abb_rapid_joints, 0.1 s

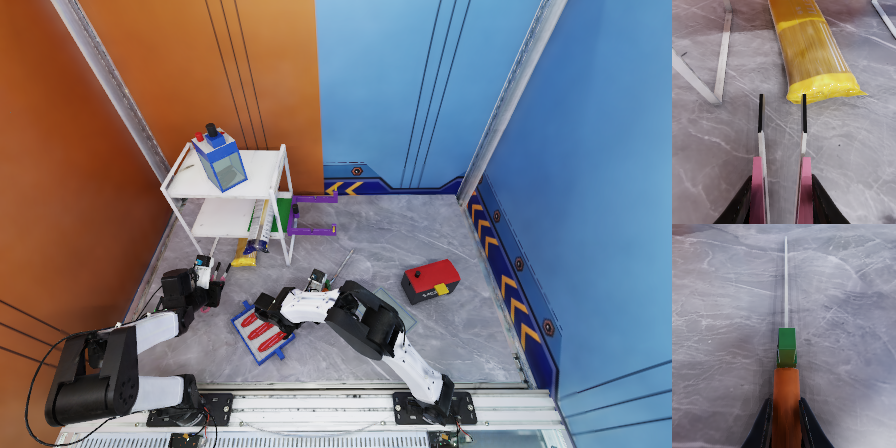R joints 63 130 88 -54 51 94, 297 -14 26, 67 -41 -62, -50 -87 5, 18. L joints 8 79 22 16 13 11, 334 315 51, 76 -11 -64, -14 -99 -1, 37. Camera -125 -63 879, 64 0 -76, -1 -100 -1
T_ROB_R: MoveAbsJ [63.2,129.9,88.3,-54.1,50.7,93.9], vmax, fine, tool0;
T_ROB_R: g_MoveTo 17.6;
T_ROB_L: MoveAbsJ [8.0,78.9,21.6,16.3,13.0,10.7], vmax, fine, tool0;
T_ROB_L: g_MoveTo 36.9;

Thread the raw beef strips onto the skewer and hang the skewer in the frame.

T_ROB_R: MoveAbsJ [63.3,126.7,89.8,-56.0,50.4,93.9], vmax, fine, tool0;
T_ROB_R: g_MoveTo 0.0;
T_ROB_L: MoveAbsJ [8.1,78.5,21.9,14.7,13.0,10.8], vmax, fine, tool0;
T_ROB_L: g_MoveTo 35.1;
